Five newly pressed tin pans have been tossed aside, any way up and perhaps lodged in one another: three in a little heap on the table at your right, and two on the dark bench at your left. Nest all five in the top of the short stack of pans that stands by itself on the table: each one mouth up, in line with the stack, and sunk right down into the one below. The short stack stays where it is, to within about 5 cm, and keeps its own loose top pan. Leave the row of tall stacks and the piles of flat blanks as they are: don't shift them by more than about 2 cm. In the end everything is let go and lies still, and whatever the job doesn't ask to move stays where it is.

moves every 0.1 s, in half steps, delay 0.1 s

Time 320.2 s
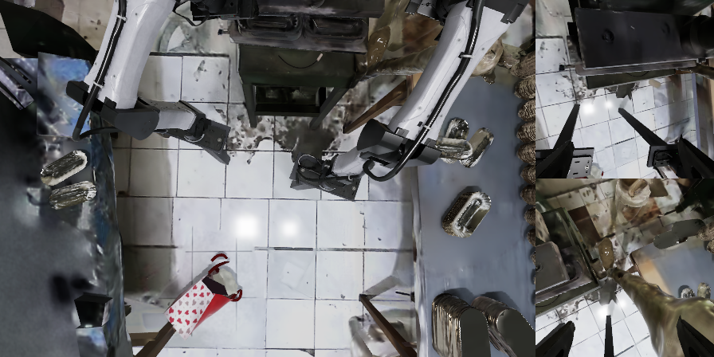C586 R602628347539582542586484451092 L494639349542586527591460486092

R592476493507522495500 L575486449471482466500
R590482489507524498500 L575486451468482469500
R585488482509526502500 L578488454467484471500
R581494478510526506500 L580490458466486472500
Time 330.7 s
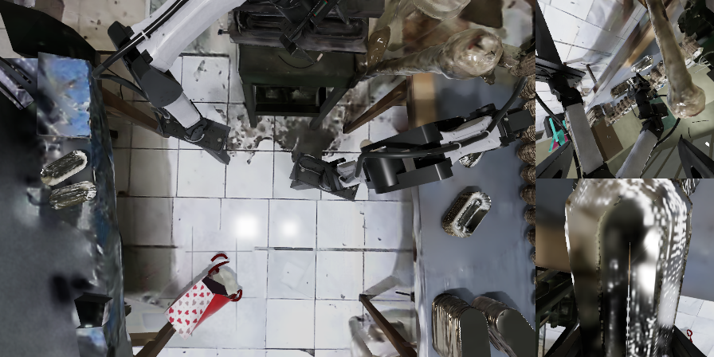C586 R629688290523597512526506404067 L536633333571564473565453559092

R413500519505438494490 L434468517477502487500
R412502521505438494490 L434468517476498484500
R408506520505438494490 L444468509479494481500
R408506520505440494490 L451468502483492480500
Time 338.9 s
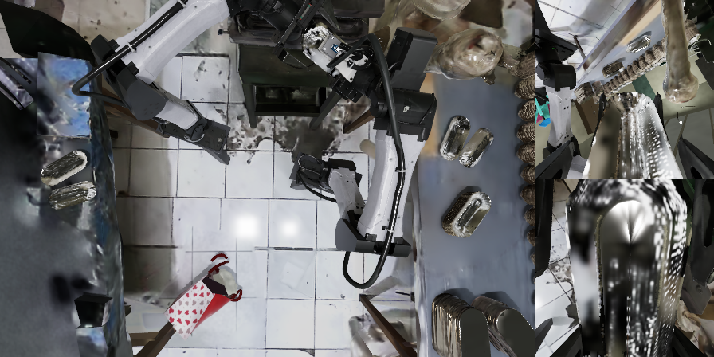C586 R546644327469567567555455570067 L536634329580549466557456569092

L503498503
L501498501499500499460
L500498500499500499460
L500500500500500500460
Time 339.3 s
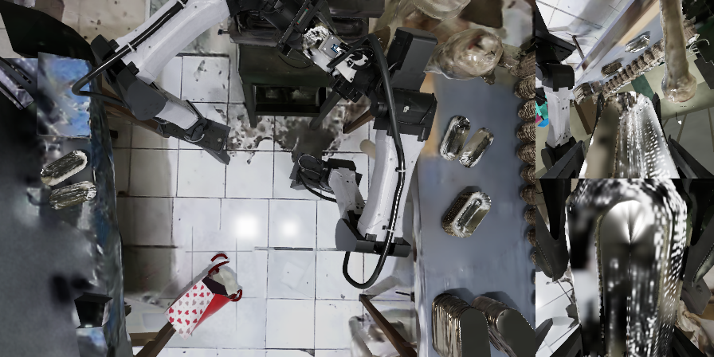C586 R546644327468567567555455570067 L536634329581548466556455570067

L499500499497500500460
L499500499497500500460
L499500499497500500460
hold
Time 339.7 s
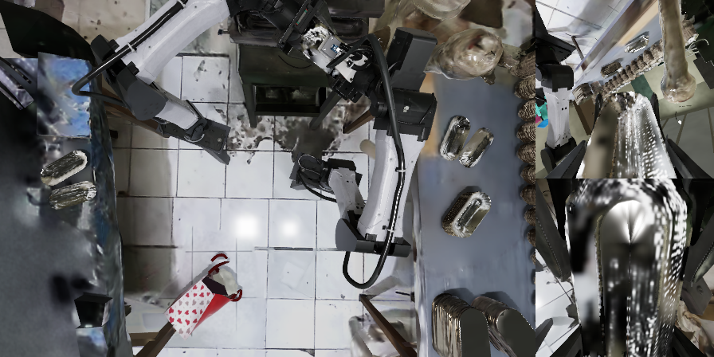C586 R546644327468567567555455571067 L536634329581548466556455570067

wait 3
R501500499501500499526
R501500499501500499526
R500500500499500499521
hold
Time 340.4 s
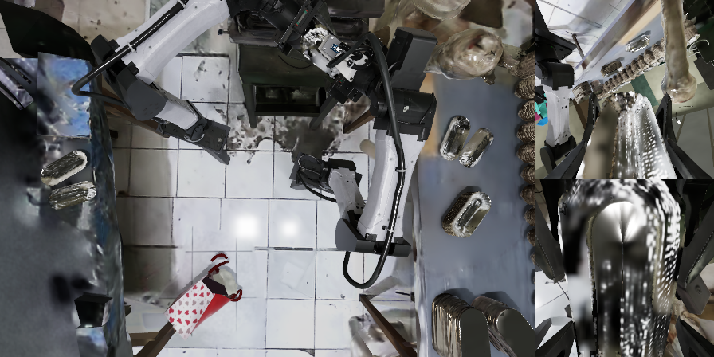C586 R546644327469567568555454570091 L536634329581548465556457571067

hold
R498498496
R497498497503496505500 L501498501524512491490
R497496497508494509500 L501498501543524482490
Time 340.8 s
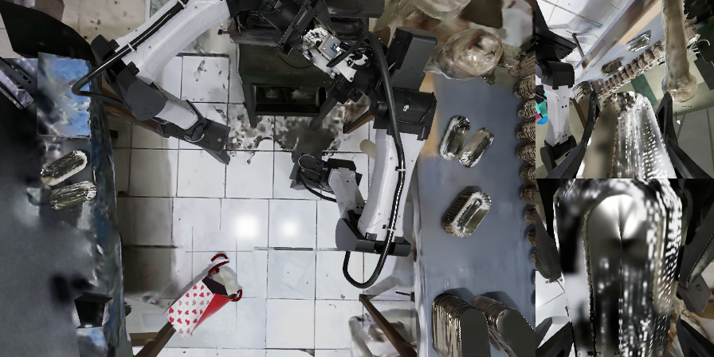C586 R546644327469567567555455570091 L536634329580548465557456570067

R494498498514488518500 L500498503576542468490
R490500499517482523500 L500496503599556457490
R484496497520478526500 L502496504619568450490
R480492496523474528500 L501496501630574444490
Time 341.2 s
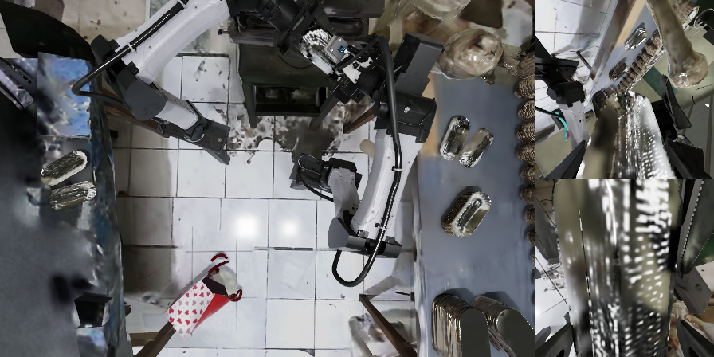C586 R548645328463560571558456568091 L535634328580548465559426533067

R478490494524472530500 L503494503637578442490
R477488493524472530500 L504494504639580439490
R475488492521474527500 L504494504642580439490
R475486492520476523500 L504492504642580439490
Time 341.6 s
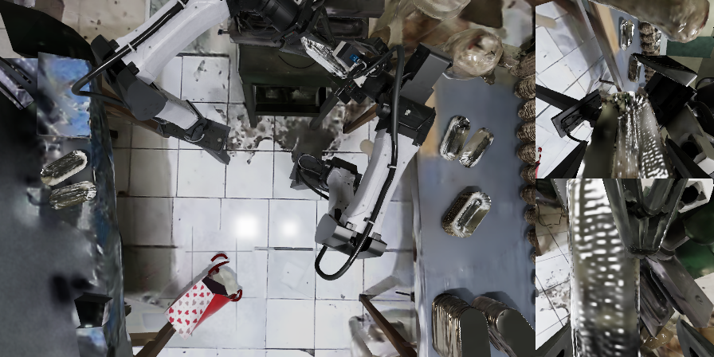C586 R548645329450547573558456569091 L535635328580548464535414462067

R478488491518480519500 L503492503644582437490
R483488493514484515500 L503492503644582437490
R487490491509488511500 L503492503644582437490
R490492494506490508500 L503492503644582437490
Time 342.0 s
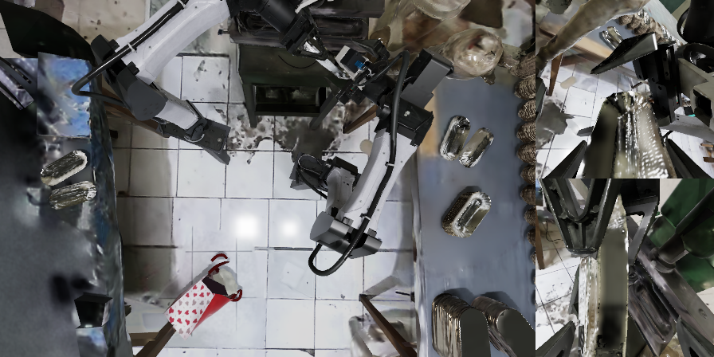C586 R546644328442539572557456569091 L535635329580548464488455412067

R493496496506494505500 L503492503635576441490
R496498496504494504500 L503492500626570446490
R496498496502496504500 L503494500604558455490
R496498496 L501496501583546464490
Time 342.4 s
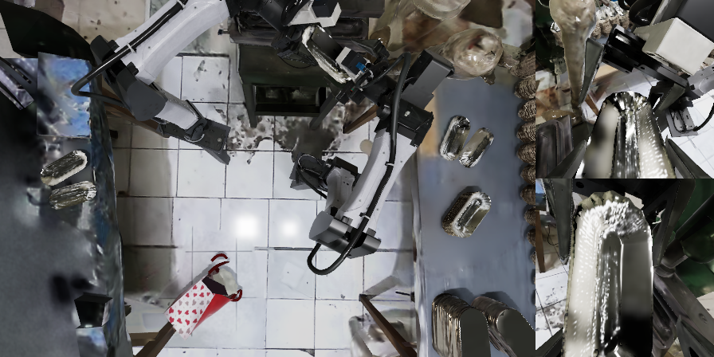C586 R545644328440536571556455570091 L535634329580548464450521416067

R497500497 L503498503559532475490
L504498501541522483490
L504498501526514488490
L503498503518508492490
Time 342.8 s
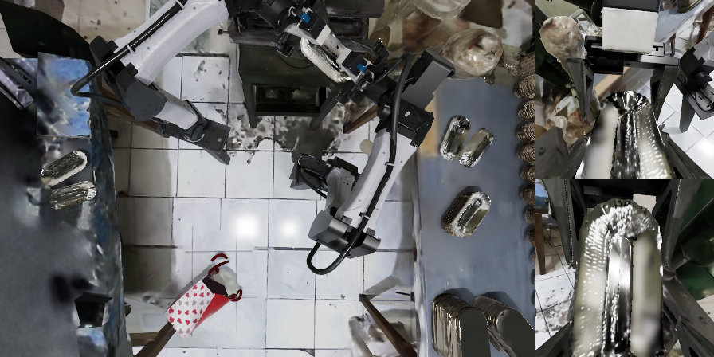C586 R545643328439535571556456570091 L535634329580548465444540427067

L503498503512504495490
L504498501508504497490
L503498503507502498490
L503498503505502497490
